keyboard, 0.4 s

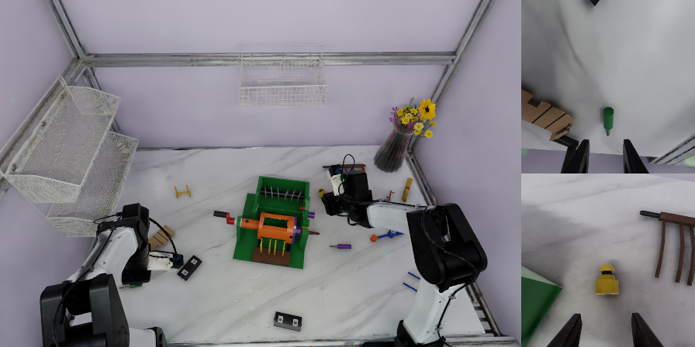R 237 825 581, -22 70 68, 95 0 30, 43. L -333 820 312, -24 97 -4, 20 1 -98, 31. Camera 878, 0 77 64, 100 0 0

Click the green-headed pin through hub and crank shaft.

R> d1 f1 L> a1 f1 x1
